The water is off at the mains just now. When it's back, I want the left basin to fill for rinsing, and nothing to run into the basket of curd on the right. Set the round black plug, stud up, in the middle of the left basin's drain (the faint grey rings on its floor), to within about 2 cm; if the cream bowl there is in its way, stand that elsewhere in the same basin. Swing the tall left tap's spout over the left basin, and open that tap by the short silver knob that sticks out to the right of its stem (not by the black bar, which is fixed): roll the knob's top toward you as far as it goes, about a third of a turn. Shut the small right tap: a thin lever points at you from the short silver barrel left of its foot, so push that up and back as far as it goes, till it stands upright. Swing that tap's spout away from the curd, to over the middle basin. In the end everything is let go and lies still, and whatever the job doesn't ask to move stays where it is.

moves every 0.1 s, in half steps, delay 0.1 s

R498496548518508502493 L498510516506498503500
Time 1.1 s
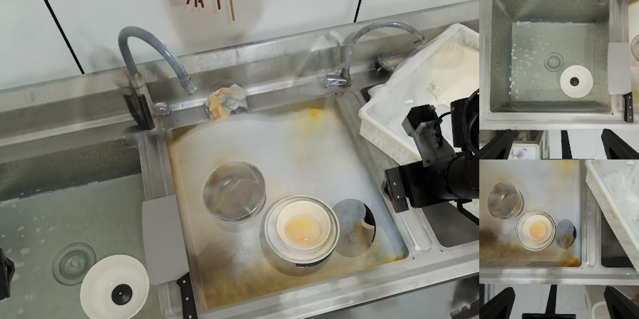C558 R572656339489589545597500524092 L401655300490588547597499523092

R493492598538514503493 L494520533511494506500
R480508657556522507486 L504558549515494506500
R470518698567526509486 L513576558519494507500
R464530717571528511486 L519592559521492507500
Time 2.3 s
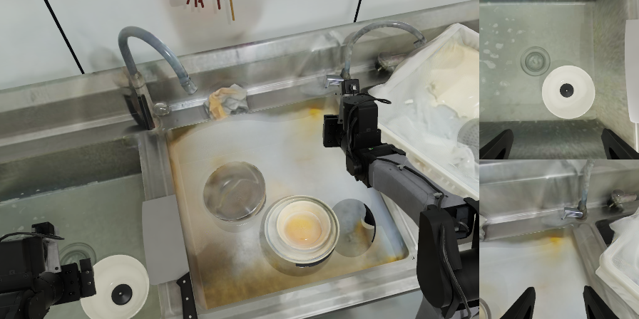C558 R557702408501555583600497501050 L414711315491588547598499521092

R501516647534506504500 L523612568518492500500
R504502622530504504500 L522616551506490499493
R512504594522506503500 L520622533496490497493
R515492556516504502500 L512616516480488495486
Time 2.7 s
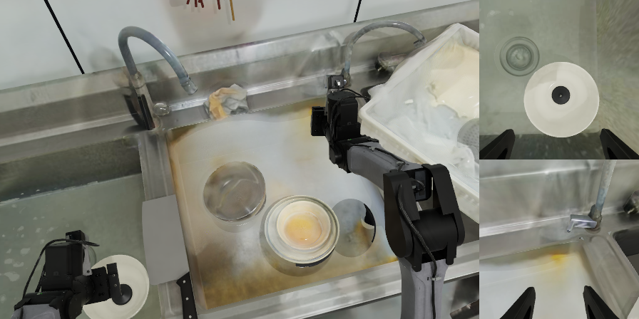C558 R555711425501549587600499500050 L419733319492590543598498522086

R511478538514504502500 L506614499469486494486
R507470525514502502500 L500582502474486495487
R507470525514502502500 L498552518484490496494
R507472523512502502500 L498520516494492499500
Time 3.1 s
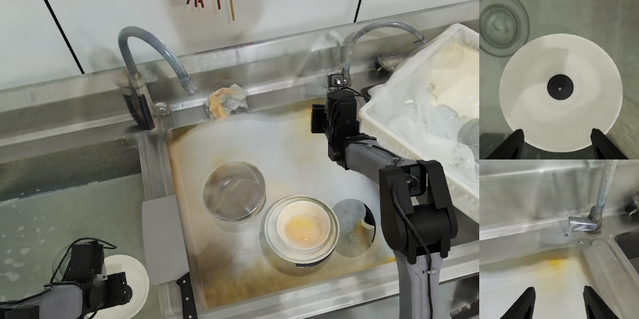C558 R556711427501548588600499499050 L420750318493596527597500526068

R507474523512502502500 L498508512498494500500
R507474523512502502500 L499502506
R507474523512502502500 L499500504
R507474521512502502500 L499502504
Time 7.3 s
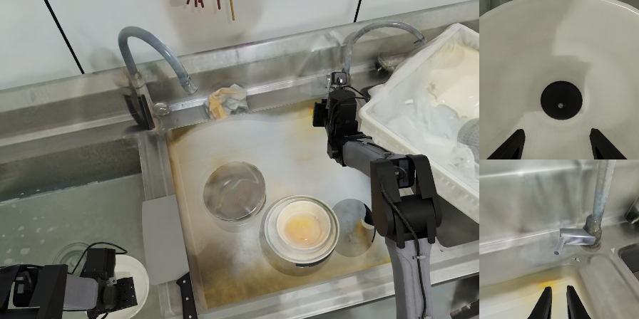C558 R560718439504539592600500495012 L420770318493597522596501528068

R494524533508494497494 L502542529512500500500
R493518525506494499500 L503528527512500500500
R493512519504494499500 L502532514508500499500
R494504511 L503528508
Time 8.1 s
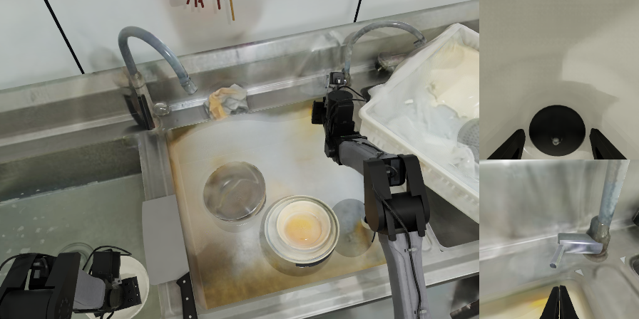C558 R560722445505535594600500495002 L420776322492596526596500528068

R490504501 L503522492500500500493
R490504501 L501522492500500500486
R490504501 L497522490498498502486
R490506499 L498522488498498502486
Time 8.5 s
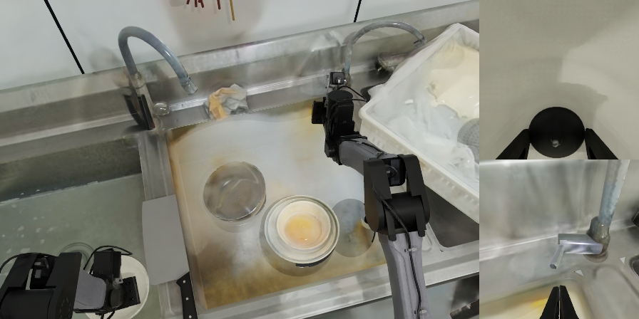C558 R560722445504535594600500496002 L421776322493596527596499528055

R492506499 L498522488498498502486
R494506499 L498522488498498502493
R496504499 L498522488498498502493
R496504499 L498522488498498502493
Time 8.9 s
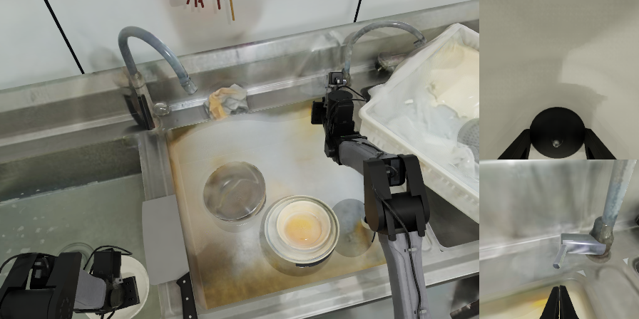C558 R559722445503535594600499497002 L421776322493596527596499528055

R496504499 L498522488
L498522488
L498522488
L498522488
L498522488
L498522488
L498522488
L497510479494498501490
L498500471490498501490
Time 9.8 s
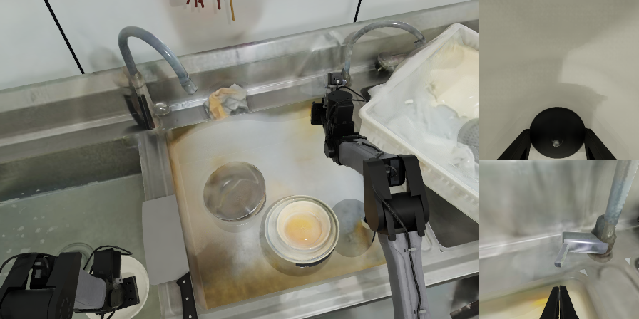C558 R559723445502535594600499498002 L421776322493596527596499528055

L498470466488498500490
L499438464486498500490
L498408467488498500490
L498388484
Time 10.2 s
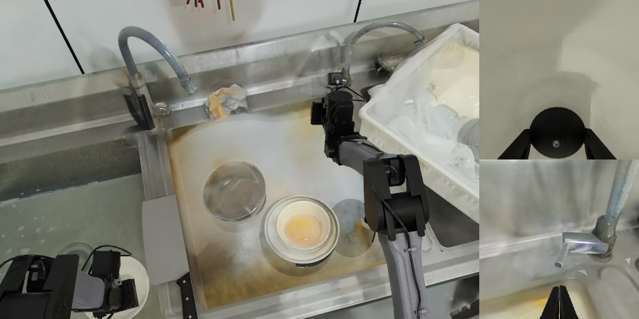C558 R559723445502535594600499498002 L420771319493597522596501528055

L499386492
L500394484498500500490
L499416490500500500490
L500430502506500501490
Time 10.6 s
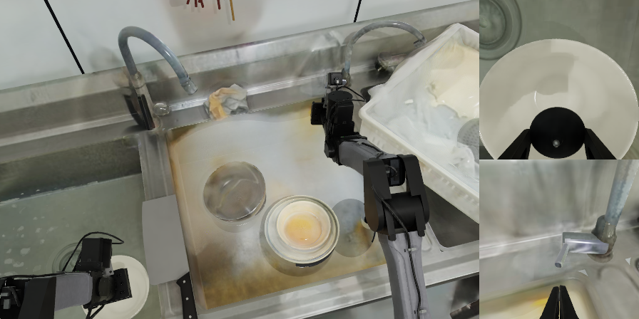C558 R559723445502535594600499498002 L420754321493597525596500528055

L499456504
L499472504
L499478506
L499480508
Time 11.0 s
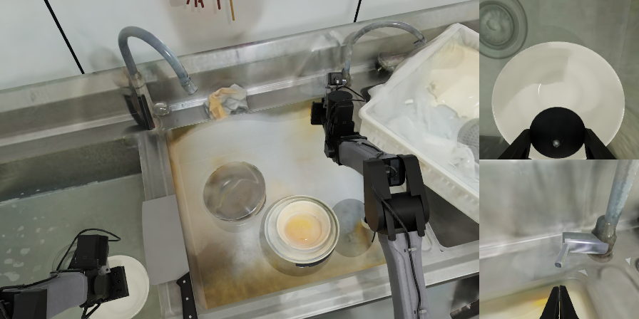C558 R559723445502535594600499498002 L420751320493597524596500528055

L501480510
L499484510
L499484510
L501484510
L501484510
L501484510
L499484510
L501484510
L501486510
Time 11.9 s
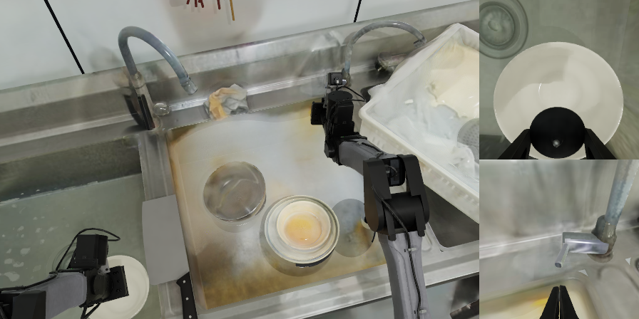C558 R559723445502535594600499498002 L420750320493597525596500528055

L499488508
L499490506
L501490508
L499490506
L499490506
L499490508
L499490508
L499488508
L499490508
L499490506
L499488508
L499490508
R502502502 L486490512502498500490
R501504506 L473490519500496500490
R502504514 L445492535500490500490
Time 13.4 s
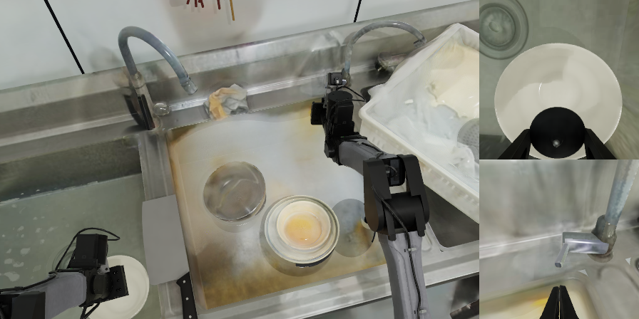C558 R559723445502535593600499498002 L420749321492597524596500529055

R503502523 L417498548498486498490
R504498529 L399510549496482497490
R507500527 L400524543490482497490
R508494519 L406526540490484497490
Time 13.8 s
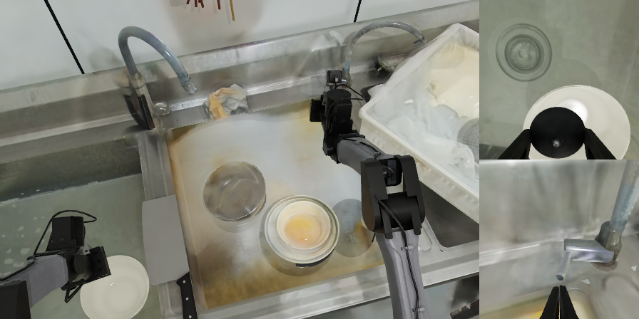C558 R559722449502532595600500498002 L404746332488595527591500540055

R511490511494500499500 L409524545491484495490
R511474509 L411534549495484495490
R511460509 L410546553499482496490
R511448511 L437568536499490496490
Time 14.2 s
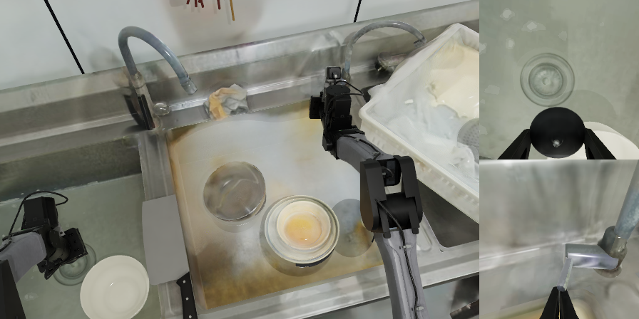C558 R559723450502535593600499498002 L388747343484595527586500550055

R512438514 L459582523499496496490
R512430518506502499500 L483590506
R511420522510502499500 L491592509
R511416526514502500500 L492588513
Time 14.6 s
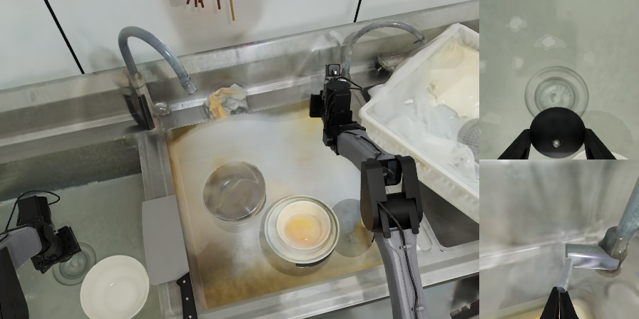C558 R559722451502539592600499498002 L384758343485597522585501553055

R512416530516502502500 L492586517506504499490
R510428530516500500500 L492572513506504499490
R511440528516500500500 L492560511506502499490
R511450526516500500500 L492538511506502499490
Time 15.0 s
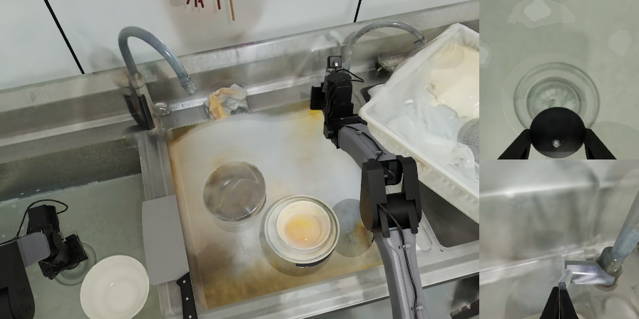C558 R559717454502537593600499498002 L384768343486597520585501553055

R511456526516500500500 L492526513506502499490
R513464524516500502500 L492522511506502499490
R513468524514500502500 L492522511506502499490
R517472520512502502500 L495524507
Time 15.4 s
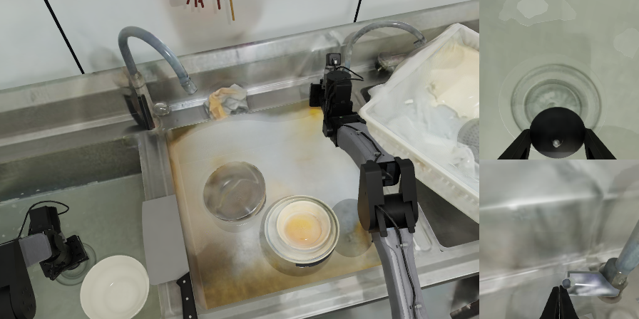C558 R558716456500533594600499500002 L384769343486597521585501553055

R520478519510504499500 L495524507
R522476515508504499500 L495524505
R524474513508506499500 L495524505
R525472511506506499500 L495524505
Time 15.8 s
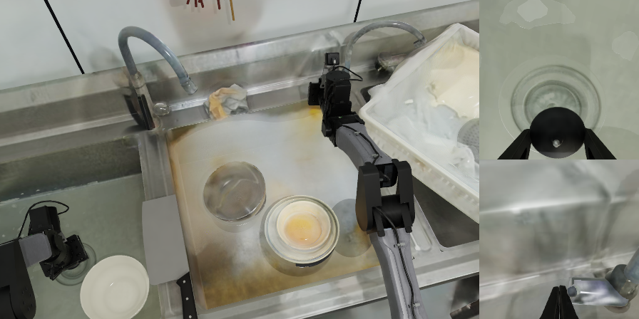C558 R557717458499531595600500501002 L384769344486597521585501553055

R525474509506506499500 L495524505
R525474507506506499500 L495524505
R525474507504506499500 L495524505
R525474507504506499500 L496522503
